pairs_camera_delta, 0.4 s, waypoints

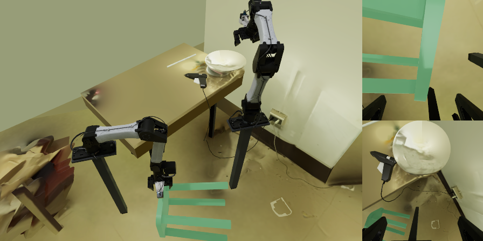R 332 -409 1225, -6 27 96, 97 -20 11, 95. L -116 396 1374, 6 78 62, -100 8 -1, 95. Camera 1610, -4 -70 -72

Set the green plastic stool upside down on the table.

L: position x=-14 y=+18 z=+16 rotation rx=-2.1 ry=-0.1 rz=+2.7
